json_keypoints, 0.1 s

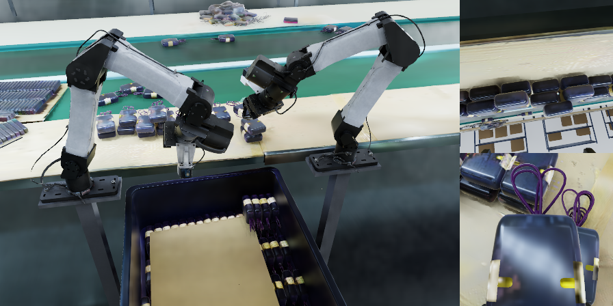R 150 -131 119, 56 31 -77, 45 -89 -3, 60. L 48 101 114, 72 13 -68, -4 99 15, 60. Camera -813 116 697, 79 -14 -60, -18 -98 0
{"right": {"points": [82.3, -167.7, 211.2, 131.4, -95.2, 120.0, 167.6, -166.5, 117.8]}, "left": {"points": [-38.6, 85.8, 195.5, 46.5, 141.2, 120.0, 49.8, 61.8, 108.2]}}

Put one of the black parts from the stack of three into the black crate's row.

{"right": {"points": [71.7, -140.4, 214.7, 97.7, -73.3, 112.8, 136.7, -128.9, 108.8]}, "left": {"points": [-68.1, 93.4, 182.8, 31.2, 138.6, 119.0, 21.4, 62.2, 99.1]}}
